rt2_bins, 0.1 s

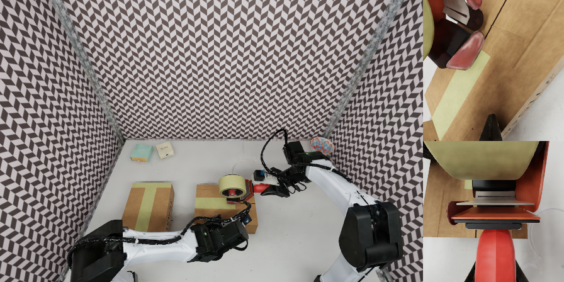R 329 -152 153, 6 59 -81, 100 3 10, 27. L 225 5 103, 72 -16 -68, -64 -51 -57, 0. Camera -91 28 856, 70 3 -72, 2 -100 -1

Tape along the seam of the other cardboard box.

0 128 118 128 128 128 128 255 128 128 128 128 128 128 253
